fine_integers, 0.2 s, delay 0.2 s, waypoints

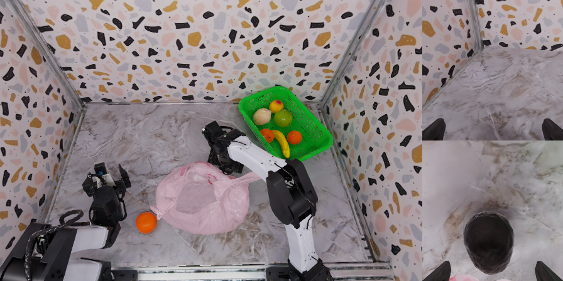R 387 -93 65, 25 -10 -96, -32 -95 1, 84. L 332 335 122, 91 37 -18, 36 -93 -9, 94. Camera -82 -14 924, 56 -2 -83, -2 -100 1
38706,-9312,6493,30210,-4883,4055,8402,33159,33505,12214,-21831,-3273,-17864,9420

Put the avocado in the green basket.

40070,-9529,2240,30106,-5061,4003,8512,33163,33509,12236,-21823,-3276,-17869,9420
